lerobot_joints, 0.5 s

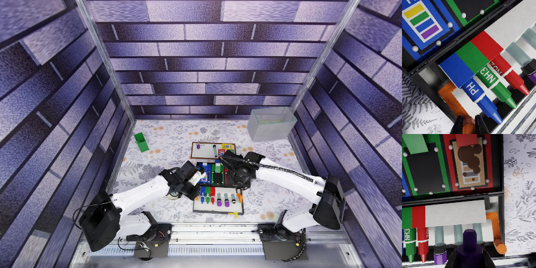R joints 53 85 69 -68 4 63, 178 -96 135, 13 3 -99, -18 -98 -6, 22. L joints -45 70 41 -39 16 -11, 154 87 83, 8 -45 -89, -62 -72 30, 14. Camera -143 68 886, 65 0 -76, 0 -100 0
{"right_j1.pos": 52.7, "right_j2.pos": 84.7, "right_j3.pos": 69.2, "right_j4.pos": -68.4, "right_j5.pos": 4.2, "right_j6.pos": 62.9, "right_grip.pos": 24, "left_j1.pos": -45.5, "left_j2.pos": 70.0, "left_j3.pos": 40.7, "left_j4.pos": -38.8, "left_j5.pos": 15.9, "left_j6.pos": -11.4, "left_grip.pos": 15}

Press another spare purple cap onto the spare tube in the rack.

{"right_j1.pos": 63.0, "right_j2.pos": 79.1, "right_j3.pos": 62.1, "right_j4.pos": -71.6, "right_j5.pos": -0.1, "right_j6.pos": 68.9, "right_grip.pos": 12, "left_j1.pos": -45.5, "left_j2.pos": 70.0, "left_j3.pos": 40.7, "left_j4.pos": -38.8, "left_j5.pos": 15.9, "left_j6.pos": -11.4, "left_grip.pos": 0}
